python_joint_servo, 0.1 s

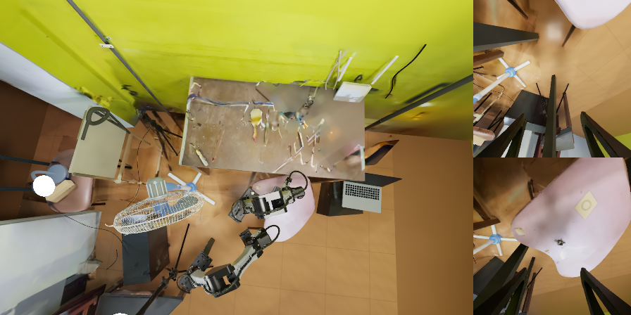R joints -128 100 37 -25 0 -50, -148 -418 -46, -1 -3 -100, -98 -19 2, 77. L joints -116 125 73 -45 -4 -6, -139 -80 -52, 11 8 -99, -93 35 -7, 78. Camera 73 -265 1254, 11 -14 -98, -80 -60 0
right.servo_j([-2.243, 1.749, 0.647, -0.434, -0.007, -0.865])
right.gripper.move(0.077)
left.servo_j([-2.021, 2.176, 1.270, -0.780, -0.062, -0.099])
left.gripper.move(0.078)

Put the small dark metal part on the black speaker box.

right.servo_j([-2.029, 1.531, 0.734, -0.758, -0.005, -0.861])
right.gripper.move(0.078)
left.servo_j([-2.033, 2.346, 1.427, -0.610, -0.107, -0.157])
